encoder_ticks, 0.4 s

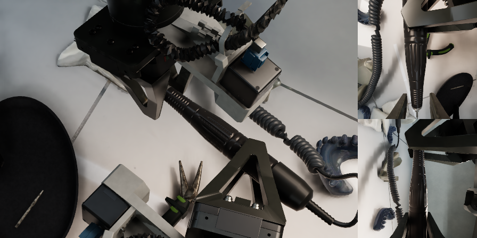R joints 80 105 23 64 65 -71, 206 -24 106, 96 23 -13, 14 -1 99, 22. L joints -36 105 80 -67 22 66, 227 66 103, -25 -27 -93, -95 23 19, 30. Camera -24 -77 753, 34 17 -93, 47 -88 1
2959,3248,2307,2777,2792,1245,22,1635,3246,2954,1290,2295,2799,30

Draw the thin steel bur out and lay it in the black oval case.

2959,3248,2306,2777,2792,1245,0,1555,3226,2980,1268,2052,2748,30
